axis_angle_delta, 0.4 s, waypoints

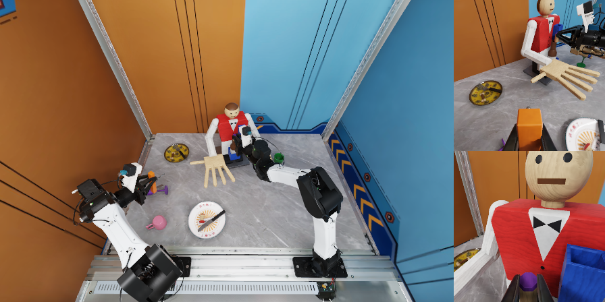R 513 19 237, 83 55 0, 55 -83 0, 17. L 248 343 284, 81 -53 -27, -55 -83 -2, 18. Camera -123 55 885, 64 1 -77, 0 -100 -1

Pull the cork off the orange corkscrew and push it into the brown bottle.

right position: 1.5 0.0 0.1; rotation: 0.63 -0.76 -0.14 1.4; gripper: 0.0
left position: 0.0 -0.3 0.3; rotation: -0.81 -0.21 -0.54 1.8; gripper: 0.0
